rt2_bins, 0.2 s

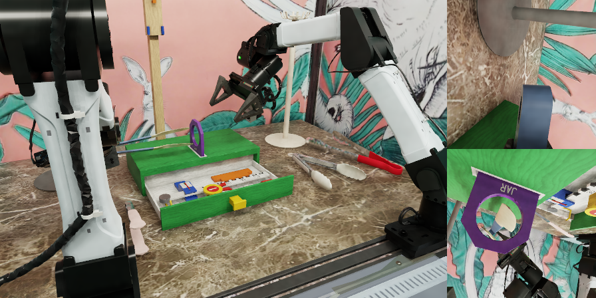R 422 -44 181, -11 79 -60, -93 -29 -22, 93. L 424 279 116, 87 3 -50, 49 10 86, 19. Camera -320 291 410, 84 -37 -38, -40 -91 0

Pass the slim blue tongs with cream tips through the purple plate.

0 128 128 128 128 128 128 0 129 125 129 128 129 127 255
